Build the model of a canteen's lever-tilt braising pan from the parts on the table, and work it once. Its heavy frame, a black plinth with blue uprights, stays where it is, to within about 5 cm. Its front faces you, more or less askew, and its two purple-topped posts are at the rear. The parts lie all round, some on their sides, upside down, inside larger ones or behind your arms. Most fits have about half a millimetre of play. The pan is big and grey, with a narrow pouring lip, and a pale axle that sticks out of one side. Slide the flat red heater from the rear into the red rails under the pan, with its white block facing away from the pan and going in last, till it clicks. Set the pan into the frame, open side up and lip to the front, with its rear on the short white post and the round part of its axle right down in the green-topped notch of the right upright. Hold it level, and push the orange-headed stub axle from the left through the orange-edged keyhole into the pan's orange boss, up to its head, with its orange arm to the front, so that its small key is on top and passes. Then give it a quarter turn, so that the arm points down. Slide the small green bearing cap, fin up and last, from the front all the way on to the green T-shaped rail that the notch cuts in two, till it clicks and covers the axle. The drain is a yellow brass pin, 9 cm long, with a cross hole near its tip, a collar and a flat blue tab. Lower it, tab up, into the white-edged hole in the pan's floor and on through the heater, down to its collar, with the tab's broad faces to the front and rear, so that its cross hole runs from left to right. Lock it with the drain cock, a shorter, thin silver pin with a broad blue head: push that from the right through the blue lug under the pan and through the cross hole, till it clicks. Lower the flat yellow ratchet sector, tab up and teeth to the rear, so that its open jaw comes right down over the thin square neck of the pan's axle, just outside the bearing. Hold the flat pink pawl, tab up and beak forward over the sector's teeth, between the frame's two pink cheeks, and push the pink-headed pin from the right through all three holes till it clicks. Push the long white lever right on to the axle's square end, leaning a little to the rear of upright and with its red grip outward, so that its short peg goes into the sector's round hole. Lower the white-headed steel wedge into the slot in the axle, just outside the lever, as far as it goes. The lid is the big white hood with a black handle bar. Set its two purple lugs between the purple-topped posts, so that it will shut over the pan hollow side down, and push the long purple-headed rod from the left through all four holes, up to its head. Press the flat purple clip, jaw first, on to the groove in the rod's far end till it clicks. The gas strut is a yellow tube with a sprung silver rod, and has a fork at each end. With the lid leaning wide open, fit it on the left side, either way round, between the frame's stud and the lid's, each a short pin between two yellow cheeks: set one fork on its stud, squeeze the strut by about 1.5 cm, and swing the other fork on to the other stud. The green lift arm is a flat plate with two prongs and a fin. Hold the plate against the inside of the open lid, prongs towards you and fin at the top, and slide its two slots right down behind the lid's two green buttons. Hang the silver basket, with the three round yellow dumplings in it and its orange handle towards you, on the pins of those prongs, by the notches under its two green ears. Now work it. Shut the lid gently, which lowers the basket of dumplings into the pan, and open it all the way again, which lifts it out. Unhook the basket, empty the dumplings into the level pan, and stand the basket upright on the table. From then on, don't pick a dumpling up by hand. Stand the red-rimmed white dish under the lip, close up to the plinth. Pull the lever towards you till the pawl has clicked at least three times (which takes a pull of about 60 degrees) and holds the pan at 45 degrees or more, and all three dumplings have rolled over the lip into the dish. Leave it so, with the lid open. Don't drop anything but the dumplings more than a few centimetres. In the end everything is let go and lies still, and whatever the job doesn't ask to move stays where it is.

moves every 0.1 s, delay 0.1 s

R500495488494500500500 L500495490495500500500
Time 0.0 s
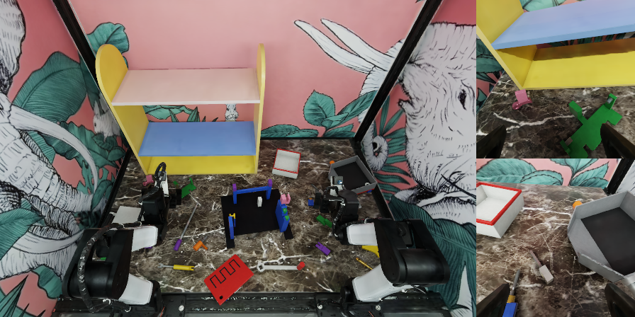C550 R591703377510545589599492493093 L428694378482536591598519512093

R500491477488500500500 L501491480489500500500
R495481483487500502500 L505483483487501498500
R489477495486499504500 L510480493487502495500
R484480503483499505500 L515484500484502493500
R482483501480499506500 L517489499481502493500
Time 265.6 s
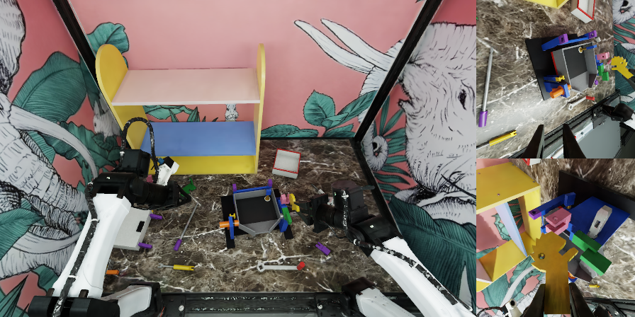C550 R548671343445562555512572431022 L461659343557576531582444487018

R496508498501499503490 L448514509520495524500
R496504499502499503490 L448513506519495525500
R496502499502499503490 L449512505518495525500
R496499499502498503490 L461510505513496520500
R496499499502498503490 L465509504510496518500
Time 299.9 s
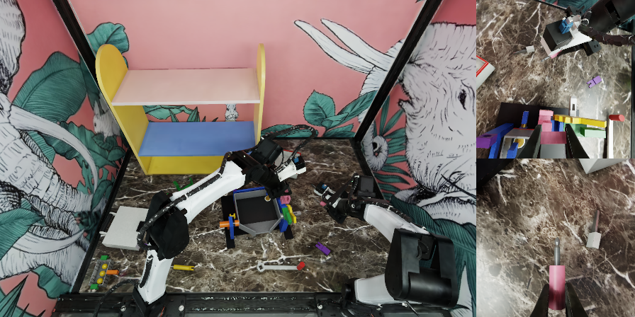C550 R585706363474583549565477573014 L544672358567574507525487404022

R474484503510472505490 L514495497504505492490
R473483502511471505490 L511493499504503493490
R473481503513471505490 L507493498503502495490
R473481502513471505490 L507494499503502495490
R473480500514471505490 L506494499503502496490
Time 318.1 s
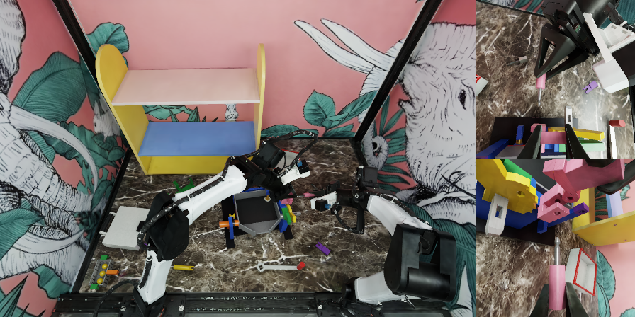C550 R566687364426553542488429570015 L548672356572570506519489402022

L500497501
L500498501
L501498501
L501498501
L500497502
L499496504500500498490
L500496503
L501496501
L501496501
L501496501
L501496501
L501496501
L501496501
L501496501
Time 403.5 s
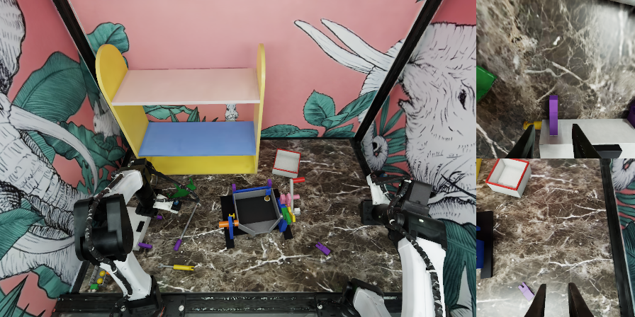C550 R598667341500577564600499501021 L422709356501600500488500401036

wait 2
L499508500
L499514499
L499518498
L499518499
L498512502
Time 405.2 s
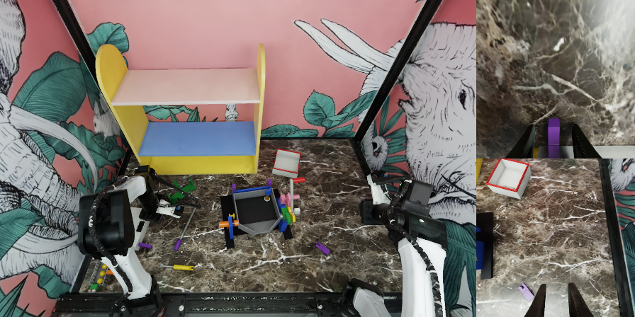C550 R599666342500577564600499500021 L422718356501600501488501401036

L499502498
L499502498
hold
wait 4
L500500500499500500464
L500500500499500500464
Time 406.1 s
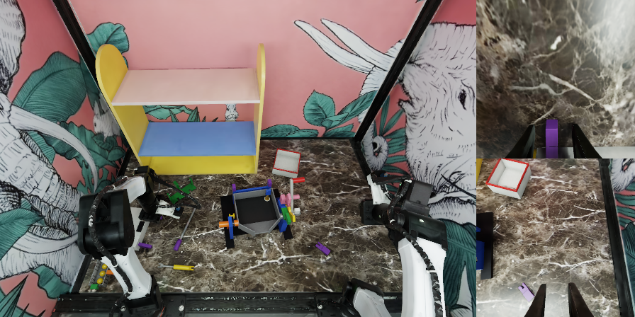C550 R599666342500577564600499500021 L422719355501600500488500401025

L500500500500500500485
L500500499499500500491
L500500499499500500491
L500500500499500500491
hold
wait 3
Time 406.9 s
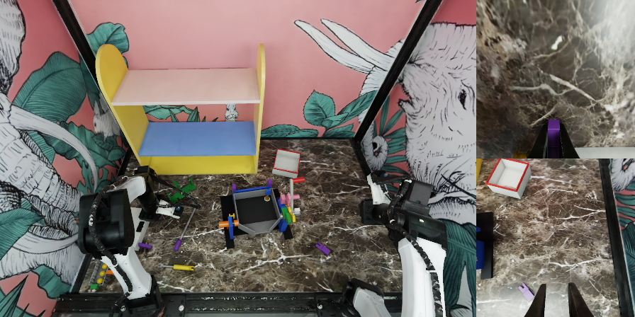C550 R599666341500577564600500500021 L422719356501600500488500401010

hold
L500494499
L500489499
L500477499
L500465500
L499468503
L498473504504500502491
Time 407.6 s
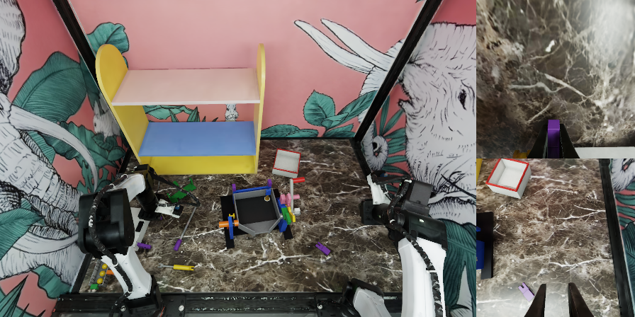C550 R598666341500577564600500500021 L422716355503600496488496401010

L498480502504500502491
L498483502504500502491
L498483504505500502491
L497483505506500502491
L497485506505500502491
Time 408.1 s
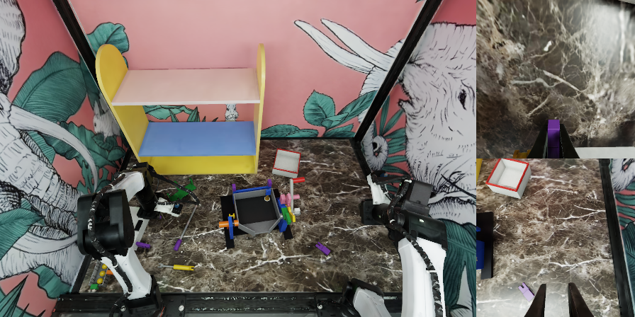C550 R598666341500577564600500500021 L423713354503600496488496401010

L497490505504500502491
L498497503
hold
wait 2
L503495501500495499491
L508490502499490498491
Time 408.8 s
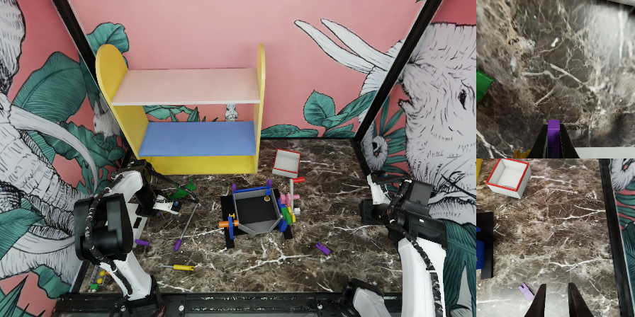C550 R598666341500577564600500500021 L422710355502600499488500401010

L510483505500488497491
L511479507500486496491
L513479506500487495491
L514480504500486494491
L515480503500486494491
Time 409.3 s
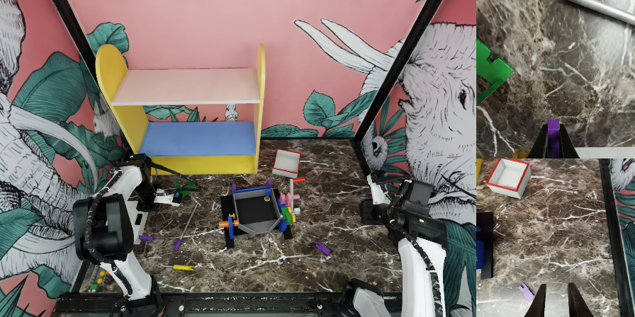C550 R598666341500577564600500500021 L424704359504600501503501400010

L516480503500486493491
L517479504500485493491
L518479504500485492491
L519479503499483492491
L521480503499482491491
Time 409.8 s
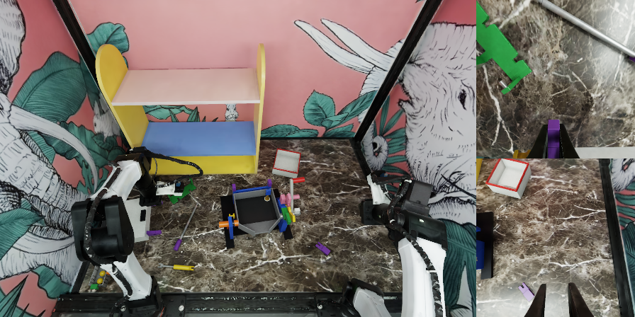C550 R598666341500577564600500500021 L427697361508600503518502402010

L523480503499480490491
L525481504498479489491
L526483504498478488491
L528486505498477487491
L529490504496477486491
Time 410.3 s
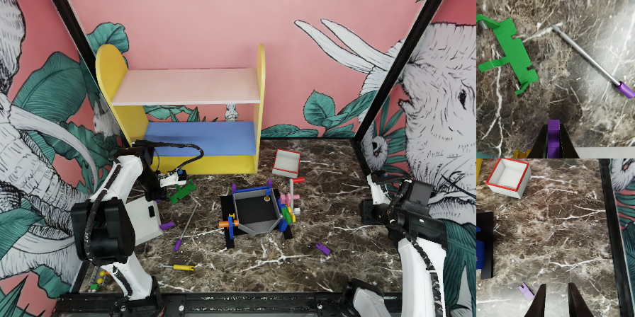C550 R598666341500577564600500500021 L433691363515599506540499409010

L530491504495476486491
L530491505495476485491
L530493505495476485491
L530494504494477485491
L530494505493477485491
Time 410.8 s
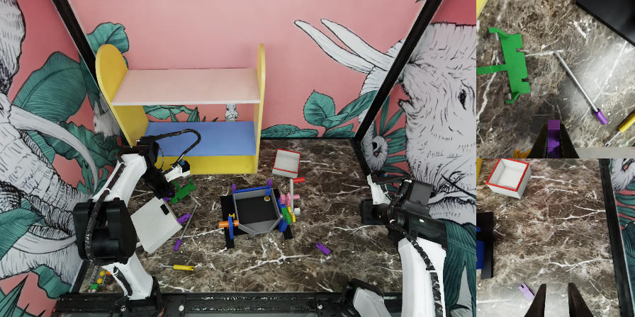C550 R598666341500577564600500500021 L442689364526596507565488425010

L530494507493477485491
L530493509494476484491
L529493510494476484491
L529493511493476484491
L528492511493477484491
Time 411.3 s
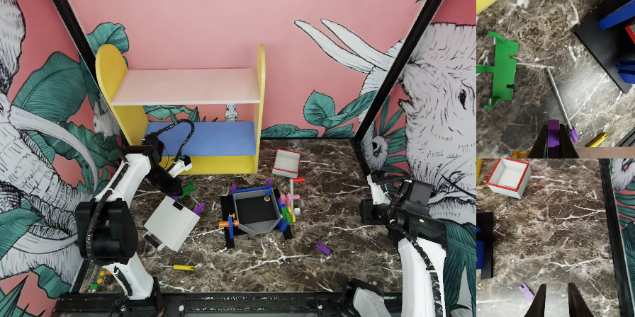C550 R598666341500577564600500500021 L448687365534594508579476444010

L528491512493477484491
L523493511495483487491
L522492511496485487491
L521492510496486487491
L522492510496487487491
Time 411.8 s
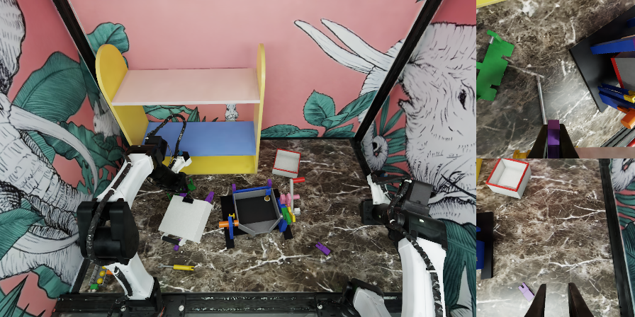C550 R598666341500577564600500500021 L453686367540591510587465465010

L519493509497490489491
L519493509497491489491
L519492509497491489491
L520492510497490488491
L521492510497490488491
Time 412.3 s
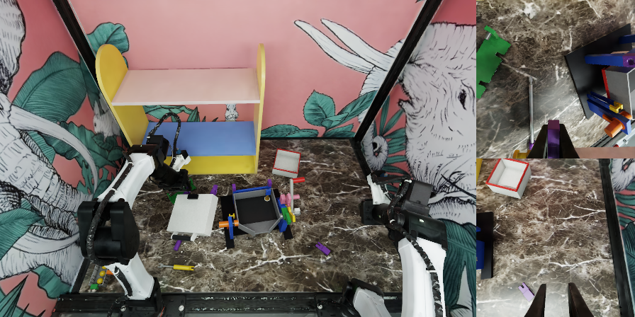C550 R598666341500577564600500500021 L457684368544589511589459480010

L518493509498493489491
L516494508499496491491
L513495507500498492491
L513495507501499492491
L513496506501500492491
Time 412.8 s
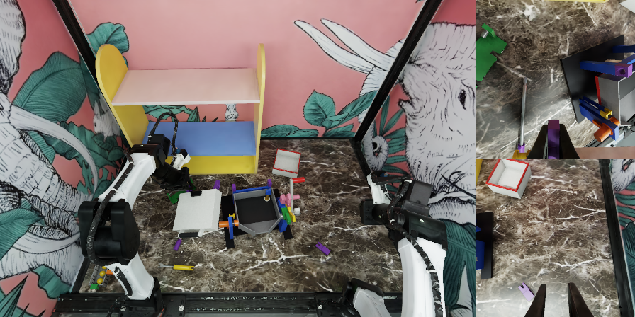C550 R598666341500577564600500500021 L458684368546588512589456487010

L513496506501500492491
L511497505501501493491
L508498504500501495491
L505500503
L502502502
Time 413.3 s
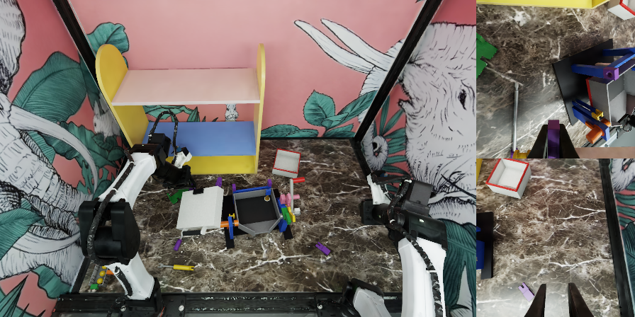C550 R598666341500577564600500500021 L461682370551585514586450486010

L500503500
L499501499
hold
hold
L504498500497494498491
L509495502494489495491
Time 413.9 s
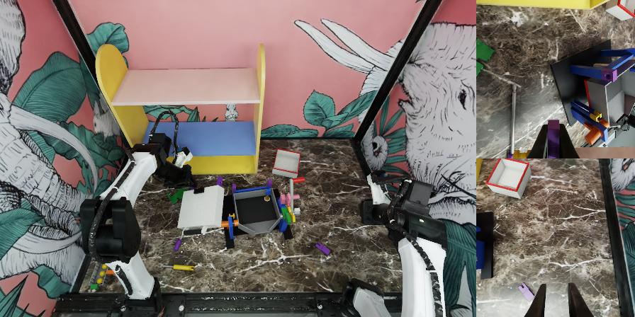C550 R598666341500577564600500500021 L461682370552584513585449487010

L514493503492486492491
L516491504491485491491
L516490505491485491491
L516489506491485491491
R492502499493504498540 L511492505494489493491
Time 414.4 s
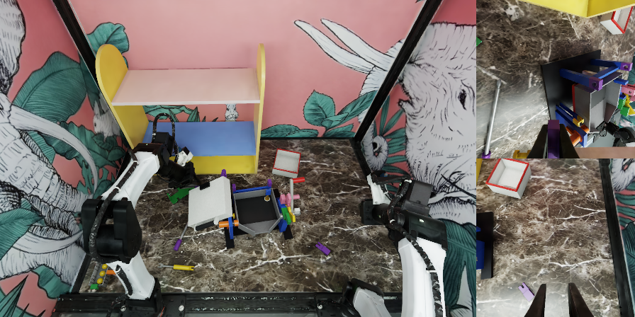C550 R598666341500577564600500500021 L467680371557581513581442506010

R484504498486508495540 L507495503496493495491
R473502500485507492540 L503498502498496497491
R475500499486509488532 L502499502499498498491
R477500499489509485523 L501499502
R478497499492509482507 L501499502
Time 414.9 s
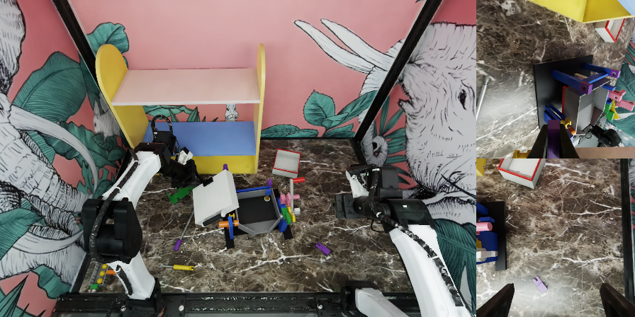C550 R584666344501585553600494507088 L468679371559579514578439513010

R491496498497510485500 L500499502
R492495499500510485500 L500499502
R489494500502508483500
R484493501502505484500
R480493502505504484500
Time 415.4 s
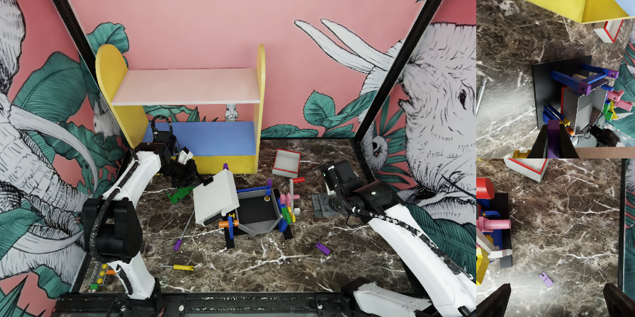C550 R569664344514585550597478511091 L468679372560579514578438514010

R481493501507504483500
R475491501509502482500
R486492502508503486500
R488493501510503487500
R485492499511501487500
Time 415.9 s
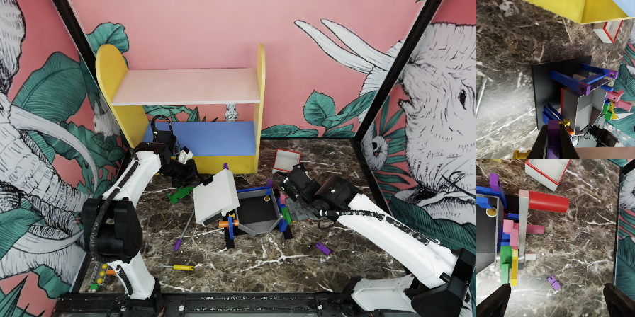C550 R556663344523581554593465513091 L468679372560579514578438514010

R473490498513497485500
R477492500511498487500
R480492499513499487500
R478490498515498488500
R472489495517495487500
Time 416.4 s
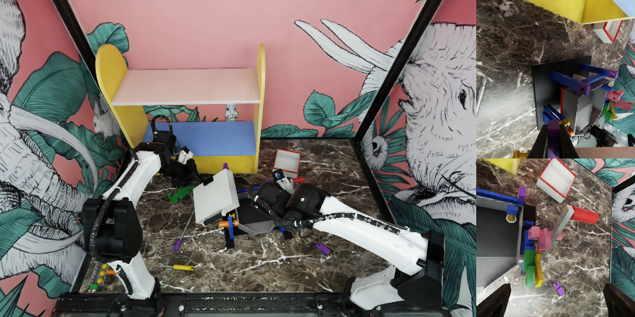C550 R542662341526572565587454516091 L468679372560579514578438514010

R477491497515496489500
R479490497516497490500
R476488497517496491500
R469487495519494491500
R475489496517495492500
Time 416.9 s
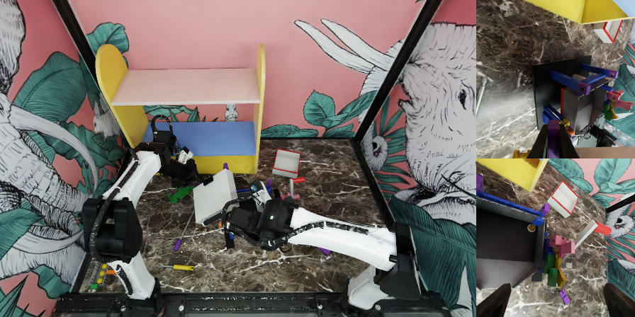C550 R526662337523561576582446518091 L468679372560579514578438514010

R476489496518495493500
R474487496519495494500
R466486494520493494500
R471488495518494494500
R472489494518495495500
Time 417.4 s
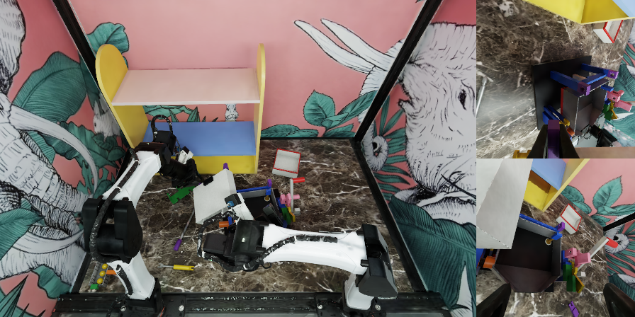C550 R512661332517549586580442517091 L468679372560579514578438514010

R472489494519494497500
R465489491520493497500
R472490492517493497500
R470491491517493497500
R470492489518492496500
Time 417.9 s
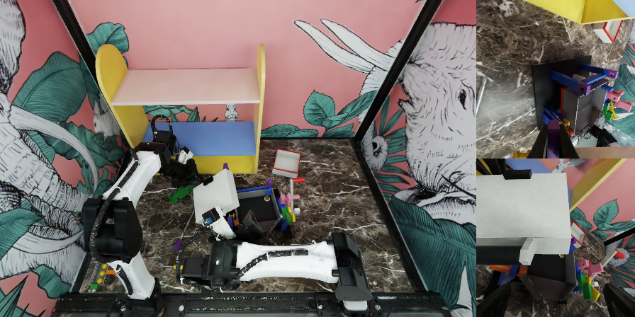C550 R500661327510538592580442515091 L468679372560579514578438514010

R465492486519491496500
R474495489516493495500
R478497491514493496500
R482496494513494498500
R481496493512494499500
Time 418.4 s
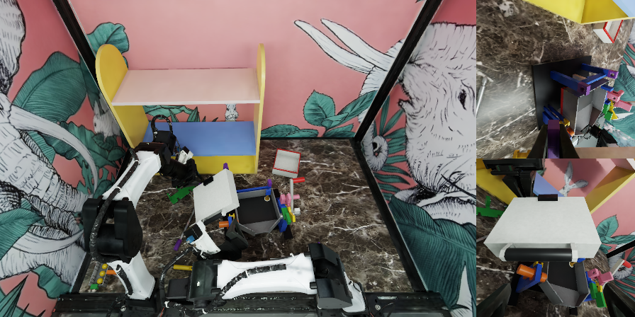C550 R489663322503528596579441515091 L468679372560579514578438514010

R480499492511494499500
R481500493511495498500
R487499497510496498500
R493497502509497497500
R497496506508498496500
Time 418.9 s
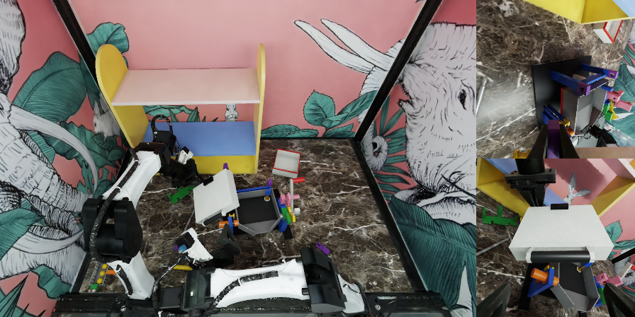C550 R483664319497524597581444516091 L468679372560579514578438514010

R501496509508498494500
R503495511508499494500
R505492513508499495500
R505486513507500497500
R506483510507500498500
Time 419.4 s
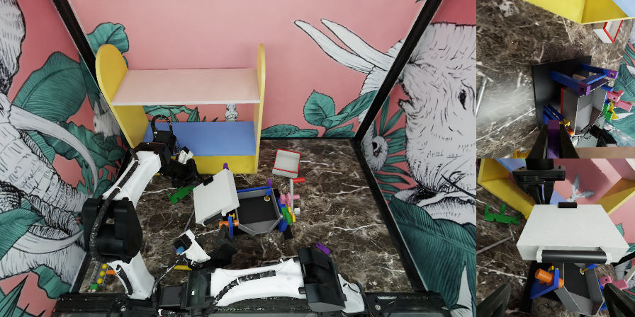C550 R482668321497523597578440517091 L468679372560579514578438514010

R505482506507500499500
R506483504507500499500
R506483504507500499500
R506483504507500499500
R506485504507500498500
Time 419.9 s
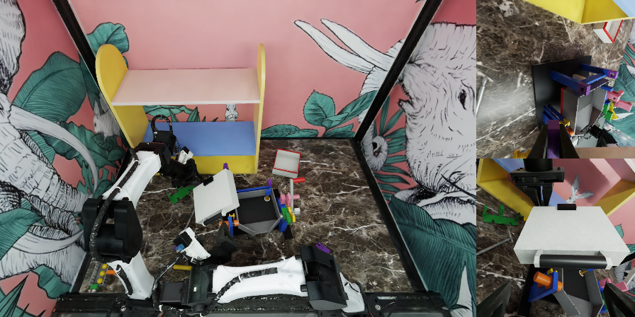C550 R481667322497522597578440516091 L468679372560579514578438514010

R505489503505500498500
R504495503503500498500
R503500501
hold
hold
